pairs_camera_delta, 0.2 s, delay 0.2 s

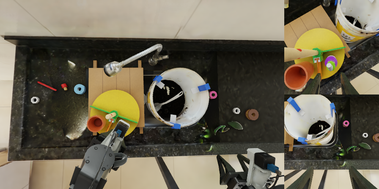R 284 206 435, -6 -50 87, 100 -1 7, 69. L -86 137 451, 19 -36 91, 86 51 2, 38. Camera 692, 6 -8 -99

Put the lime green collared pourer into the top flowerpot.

R: position x=+0 y=+0 z=+0 rotation rx=+0.1 ry=+0.1 rz=+0.0 grip=-1 | L: position x=+2 y=-6 z=+19 rotation rx=-0.2 ry=-0.7 rz=-0.3 grip=-1
